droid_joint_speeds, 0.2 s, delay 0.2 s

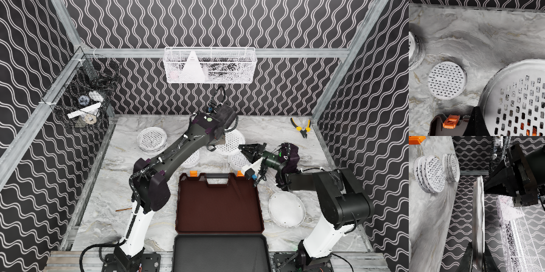R joints 10 100 39 59 -50 -92, 390 -106 180, 50 87 -3, 3 2 100, 12. L joints -41 124 126 -67 -23 -40, 426 25 196, 55 5 -84, 8 -100 -1, 1. Camera -123 48 879, 64 0 -77, 0 -100 0

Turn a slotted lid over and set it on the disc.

[0.00, -0.01, -0.01, 0.02, 0.01, 0.01, 1.00, 0.00, -0.02, -0.04, 0.02, 0.00, -0.01, 0.75]
